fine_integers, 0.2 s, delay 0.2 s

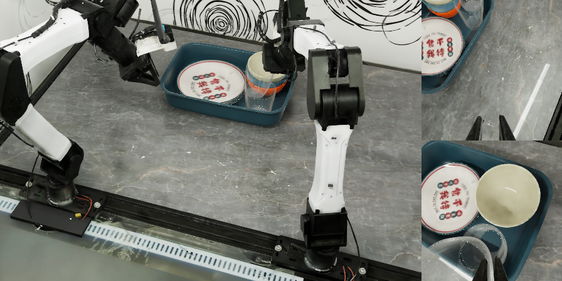R 431 -85 169, 46 37 -80, 44 -88 -16, 6. L 236 158 220, 29 -52 -80, -88 -48 0, 18. Camera -765 -302 1089, 68 22 -70, 31 -95 0
43059,-8548,16932,-26813,-5618,-8065,648,23598,15816,22032,23323,-13799,7730,1773

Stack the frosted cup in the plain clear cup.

43710,-9120,15364,-27104,-5556,-8364,260,23618,15835,22029,23319,-13809,7733,1776
